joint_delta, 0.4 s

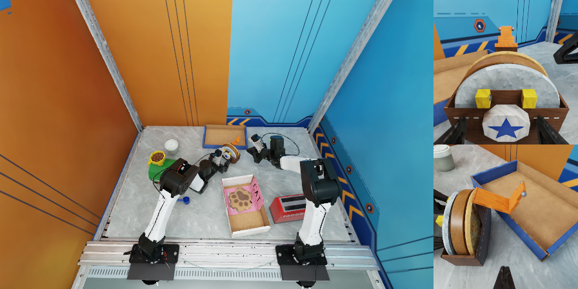R joints 9 116 66 14 -36 -23, 489 -128 91, 56 68 -47, 77 -63 0, 0. L joints -30 138 59 75 9 1, 475 1 56, 78 -63 -6, -63 -78 -1, 70. Camera -123 40 882, 64 1 -77, 1 -100 0

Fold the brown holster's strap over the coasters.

R500500500500498501500 L500500501499500500458
